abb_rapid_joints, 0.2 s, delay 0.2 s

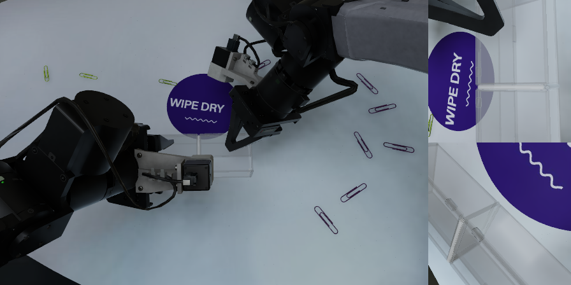R joints 32 115 79 -52 -39 4, 254 -21 47, -33 55 -77, 36 -68 -64, 0. L joints -44 74 32 -5 4 55, 235 76 65, 44 -50 -74, -85 3 -52, 27. Camera 55 18 567, 36 -2 -93, -4 -100 0
T_ROB_R: MoveAbsJ [31.9,115.1,78.5,-51.8,-39.0,3.7], vmax, fine, tool0;
T_ROB_R: g_MoveTo 0.0;
T_ROB_L: MoveAbsJ [-44.2,74.0,31.9,-5.2,3.8,54.7], vmax, fine, tool0;
T_ROB_L: g_MoveTo 27.0;

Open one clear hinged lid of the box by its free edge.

T_ROB_R: MoveAbsJ [31.8,115.2,78.2,-51.0,-38.9,3.9], vmax, fine, tool0;
T_ROB_L: MoveAbsJ [-44.1,74.6,31.7,-4.9,3.8,54.7], vmax, fine, tool0;
T_ROB_L: g_MoveTo 25.7;
